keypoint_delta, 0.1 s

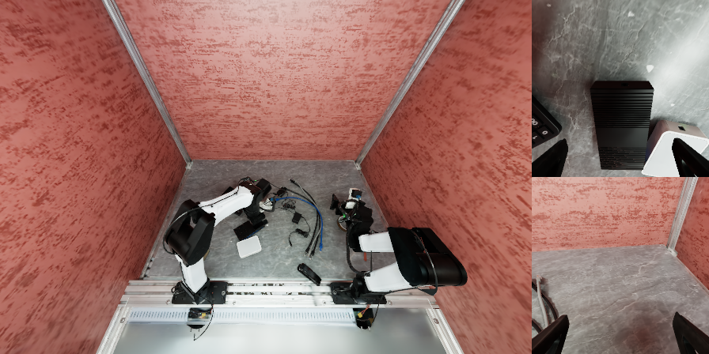R 387 674 429, 11 20 97, 99 0 -11, 92. L -50 726 336, 0 100 3, 57 2 -82, 92. Camera 800, 1 77 64, 100 -1 0

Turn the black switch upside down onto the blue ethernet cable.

R495496499487494497488497507 L499514500496497489496503490
